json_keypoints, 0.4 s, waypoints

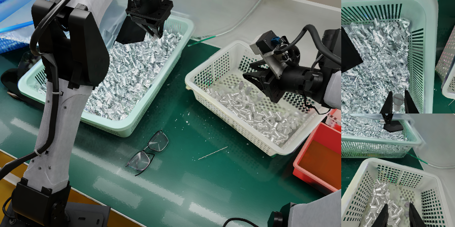R 362 -171 148, 60 66 -45, 80 -55 25, 27. L 474 71 153, 15 -16 -98, -39 -91 9, 14. Camera -105 -29 611, 57 6 -82, 10 -99 0
{"right": {"points": [290.0, -250.4, 201.2, 343.2, -157.7, 141.7, 380.6, -183.5, 153.5]}, "left": {"points": [456.4, 90.7, 270.3, 467.1, 55.6, 154.8, 480.6, 87.0, 151.6]}}

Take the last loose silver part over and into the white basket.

{"right": {"points": [256.3, -210.6, 188.6, 315.6, -111.9, 147.6, 351.4, -139.8, 158.9]}, "left": {"points": [418.8, 81.7, 307.6, 432.7, 38.2, 195.6, 434.3, 67.0, 188.6]}}
